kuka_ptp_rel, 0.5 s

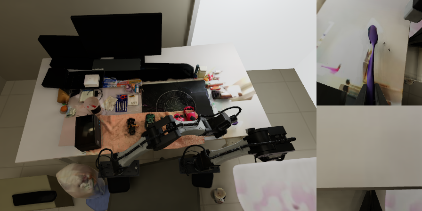R joints -85 122 56 -23 -37 -88, 128 -517 -54, 60 4 -80, 6 -100 -1, 2. L joints -72 137 100 -9 -1 0, 196 -371 35, 24 -65 -72, -95 -32 -2, 11. Camera -148 12 968, 48 -2 -88, -4 -100 0

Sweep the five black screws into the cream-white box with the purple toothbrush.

R: PTP_REL {A1 0.00, A2 0.00, A3 0.00, A4 0.00, A5 0.09, A6 0.00}
R: GRIP(0.2)
L: PTP_REL {A1 0.09, A2 0.07, A3 -0.01, A4 -3.44, A5 0.16, A6 -0.32}
L: GRIP(0.0)
